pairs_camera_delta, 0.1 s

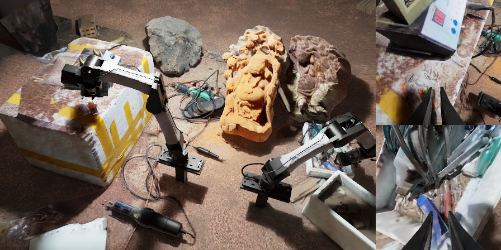R 742 179 1524, -15 31 94, 97 -16 20, 29. L -376 -137 1289, -16 10 98, 99 -1 16, 16. Camera 1309, 0 -67 -74

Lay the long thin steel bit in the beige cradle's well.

R: position x=+12 y=-10 z=+7 rotation rx=+1.1 ry=+3.8 rz=-2.3 grip=-1 | L: position x=+12 y=+11 z=+0 rotation rx=-2.4 ry=+1.7 rz=+3.9 grip=-1
